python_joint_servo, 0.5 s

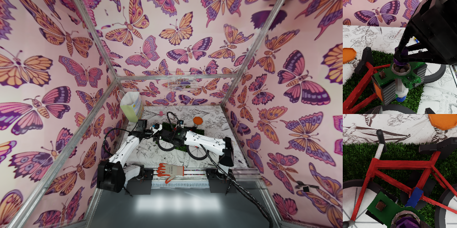R joints 70 107 102 -80 43 80, 234 -5 222, 66 -17 -74, -23 -97 2, 20. L joints -10 69 46 -27 70 48, 228 106 235, 7 -97 -24, -100 -7 0, 38. Camera -116 49 883, 64 1 -77, 0 -100 -2
right.servo_j([1.229, 1.861, 1.786, -1.400, 0.745, 1.395])
right.gripper.move(0.020)
left.servo_j([-0.171, 1.208, 0.801, -0.473, 1.219, 0.838])
left.gripper.move(0.038)

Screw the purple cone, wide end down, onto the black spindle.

right.servo_j([1.225, 1.844, 1.751, -1.370, 0.747, 1.391])
right.gripper.move(0.000)
left.gripper.move(0.039)
